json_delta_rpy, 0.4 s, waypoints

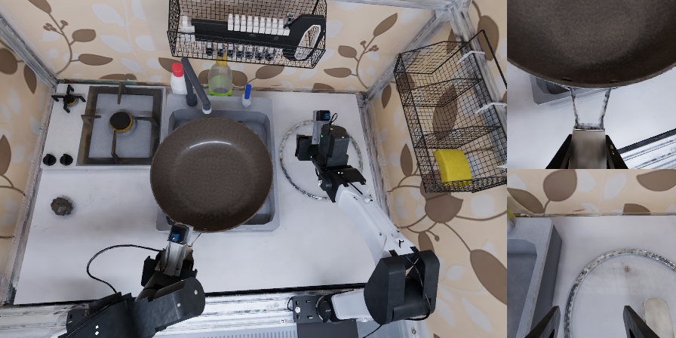R 492 -258 150, 77 2 -64, 2 -100 -1, 59. L 161 89 225, 57 -22 -79, -29 -95 5, 28. Camera 143 9 862, 32 -13 -94, -4 -99 12

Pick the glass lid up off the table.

{"right": {"position": {"x": -40.3, "y": -56.7, "z": -5.2}, "rotation": {"roll": -0.8, "pitch": 2.1, "yaw": 2.1}, "grip": 0.68}, "left": {"position": {"x": -18.1, "y": 65.2, "z": -8.1}, "rotation": {"roll": 4.9, "pitch": 0.9, "yaw": 2.4}, "grip": 0.00}}
